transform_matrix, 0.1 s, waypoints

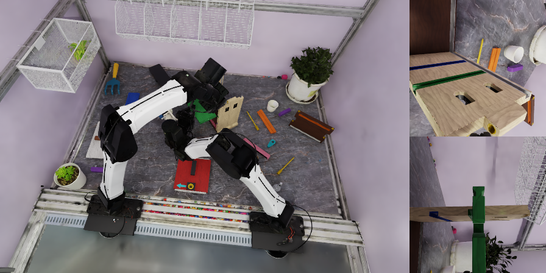R 410 57 130, 95 -32 0, -1 -2 100, 7. L 387 -65 216, 41 -48 -78, 52 -58 63, 0. Camera -160 -30 888, 50 3 -87, 10 -100 2
right matrix: 0.317 -0.009 0.949 0.410 0.948 -0.022 -0.317 0.057 0.024 1.000 0.002 0.130; gripper: 0.007
left matrix: 0.751 0.521 0.405 0.387 0.660 -0.580 -0.477 -0.065 -0.013 0.626 -0.780 0.216; gripper: 0.000

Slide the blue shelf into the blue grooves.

right matrix: 0.317 0.002 0.948 0.408 0.948 -0.006 -0.317 0.058 0.005 1.000 -0.004 0.123; gripper: 0.000
left matrix: 0.744 0.516 0.425 0.388 0.669 -0.573 -0.474 -0.064 -0.001 0.636 -0.771 0.217
